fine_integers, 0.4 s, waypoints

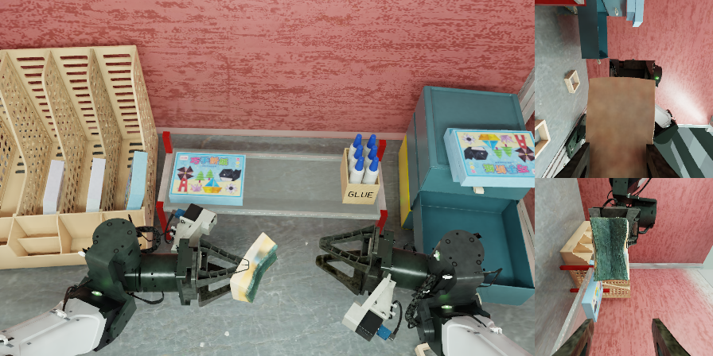R 331 -112 238, 20 98 0, -1 1 100, 52. L 303 18 218, 3 -100 -4, 1 -4 100, 48. Camera -22 -14 925, 58 -1 -82, 2 -100 2
33111,-11194,23789,2016,21121,21041,5224,30298,1756,21777,16082,321,200,4811

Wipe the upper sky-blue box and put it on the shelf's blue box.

36811,-21767,24222,7380,18245,17990,5166,34360,5162,25891,17839,302,4763,595
